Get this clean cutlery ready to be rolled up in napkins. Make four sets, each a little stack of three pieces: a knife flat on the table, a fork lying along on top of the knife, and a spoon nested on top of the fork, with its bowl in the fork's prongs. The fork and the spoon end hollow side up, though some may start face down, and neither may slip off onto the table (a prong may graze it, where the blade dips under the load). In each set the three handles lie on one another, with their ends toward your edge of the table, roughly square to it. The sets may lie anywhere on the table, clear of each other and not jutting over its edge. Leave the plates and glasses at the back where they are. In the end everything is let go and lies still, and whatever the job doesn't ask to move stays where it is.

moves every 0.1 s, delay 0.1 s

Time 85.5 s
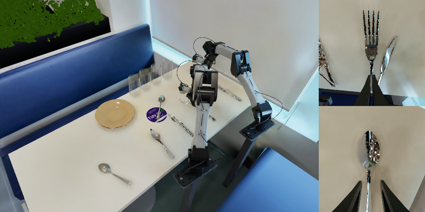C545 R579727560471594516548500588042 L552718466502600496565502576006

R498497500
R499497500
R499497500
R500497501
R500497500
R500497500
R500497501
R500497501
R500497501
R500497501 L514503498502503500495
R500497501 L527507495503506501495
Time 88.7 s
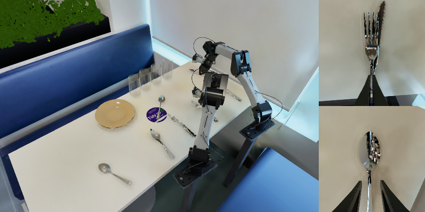C545 R579727560471594516549500587042 L570724462501600507576494565005

L499503497
L499503497
L499503497
L499503498
L499503498
L499503498
L499502498
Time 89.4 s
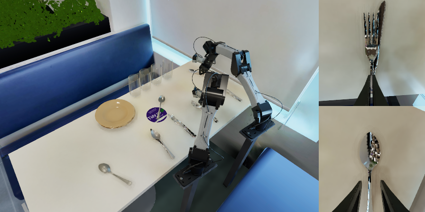C545 R579726560470594516549500587042 L570724462501600507576495565005

L499502498
L499502498
L499502499
L499502499
L499502499
L499502499
L499502499
L498504498
L498505498
L498505497
L498505497
L498505497
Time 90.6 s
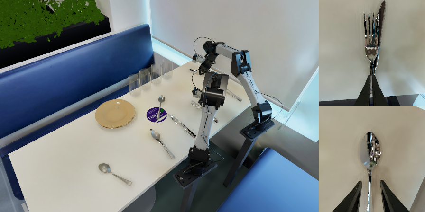C545 R579726560471594516549500587042 L570724462501600508576494565005

L498505497
L498505497
L498505497
L498505497
L498505497
L498505497
L498505497
L498505497
L498505497
L498505497
L498505498
L498505497
L497506497
L496508496
L497508496
L497508496
L497508496497499501495
L497508496497499501495
